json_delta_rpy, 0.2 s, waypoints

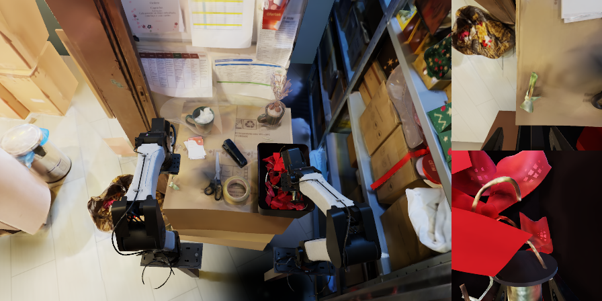R 278 -216 40, 33 -23 -92, 1 -97 24, 41. L 267 263 125, 11 6 -99, 1 -100 -6, 46. Camera -122 42 979, 49 2 -87, 5 -100 1

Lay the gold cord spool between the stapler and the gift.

{"right": {"position": {"x": -0.2, "y": 1.4, "z": -2.9}, "rotation": {"roll": 0.9, "pitch": 0.4, "yaw": 0.1}, "grip": 0.44}, "left": {"position": {"x": -1.9, "y": -0.5, "z": 18.8}, "rotation": {"roll": -0.6, "pitch": -1.3, "yaw": -0.5}, "grip": 0.49}}
